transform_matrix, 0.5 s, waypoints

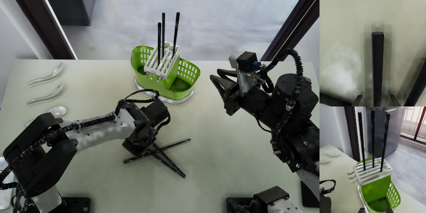R 294 -142 320, 74 62 -25, 65 -76 1, 21. L 197 53 13, -5 -6 -100, 79 -61 0, 28. Camera -21 2 840, 41 -1 -91, 0 -100 1
right matrix: 0.190 0.645 0.740 0.294 0.170 -0.764 0.623 -0.142 0.967 0.008 -0.255 0.320; gripper: 0.021
left matrix: 0.612 0.790 -0.047 0.197 0.787 -0.613 -0.063 0.053 -0.079 0.001 -0.997 0.013; gripper: 0.028

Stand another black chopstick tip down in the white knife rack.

right matrix: 0.190 0.648 0.738 0.294 0.165 -0.762 0.626 -0.142 0.968 0.003 -0.252 0.320
left matrix: 0.606 0.795 -0.045 0.198 0.792 -0.607 -0.058 0.053 -0.073 -0.001 -0.997 0.013; gripper: 0.000
